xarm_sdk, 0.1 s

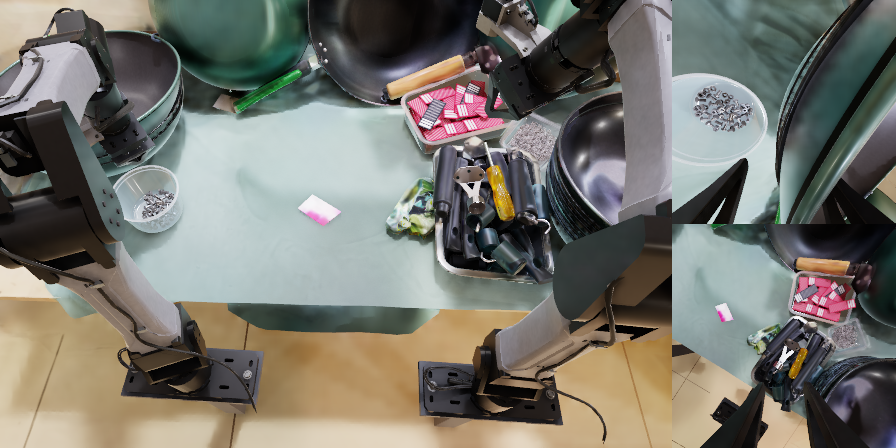R 326 -206 289, 35 20 -91, 57 -82 4, 42. L 352 397 134, 24 24 -94, 69 64 34, 71. Camera -123 -7 711, 50 4 -86, 6 -100 -1
right.set_servo_cartesian([326.4, -205.8, 289.0, 177.8, -24.1, 35.4])
right.set_gripper_position(391)
left.set_servo_cartesian([352.0, 396.5, 134.0, 160.0, -0.6, 133.1])
left.set_gripper_position(656)

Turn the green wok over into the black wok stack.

right.set_servo_cartesian([326.3, -206.0, 288.9, 177.8, -24.1, 35.4])
right.set_gripper_position(385)
left.set_servo_cartesian([343.6, 394.5, 132.3, 161.8, -1.4, 133.1])
left.set_gripper_position(661)
